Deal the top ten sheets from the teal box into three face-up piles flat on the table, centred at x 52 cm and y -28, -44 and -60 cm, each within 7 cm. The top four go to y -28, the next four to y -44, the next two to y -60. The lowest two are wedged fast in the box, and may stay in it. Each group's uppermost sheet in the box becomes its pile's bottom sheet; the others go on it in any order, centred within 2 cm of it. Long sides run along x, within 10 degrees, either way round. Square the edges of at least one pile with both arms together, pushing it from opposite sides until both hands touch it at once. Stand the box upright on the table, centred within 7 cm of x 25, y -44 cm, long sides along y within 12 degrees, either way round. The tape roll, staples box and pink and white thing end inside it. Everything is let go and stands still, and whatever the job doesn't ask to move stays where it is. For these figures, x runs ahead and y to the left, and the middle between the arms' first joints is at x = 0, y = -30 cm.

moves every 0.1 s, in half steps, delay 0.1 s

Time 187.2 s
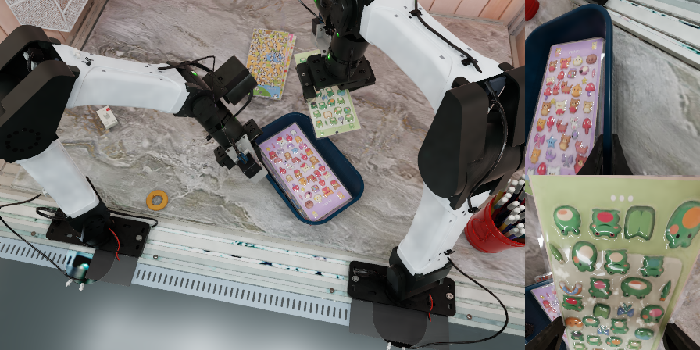C565 R536649369495599515597501524088 L505666331560571462423537447008

R529564574495532495490 L501514522509490504494
R529568574497532495490 L501514522509490504494
R529570572497532495490 L501514522509490504494
R529574572497530495490 L501514522509490504494
R531574573497532495490 L501514522509490504494
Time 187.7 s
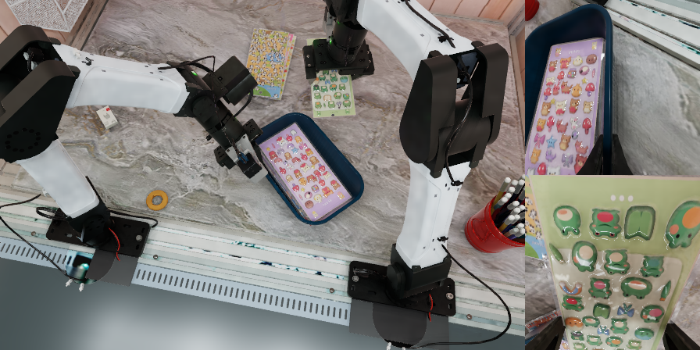C565 R540656383497599517600501508088 L505666331560571462423537447008

R531574573497532495490 L501514522509490504494
R531576571497532495490 L501514522509490504494
R533576571497532495490 L501514522509490504494
R532578567497532495490 L501514522509490504494
R527586539489524494490 L501514522509490504494
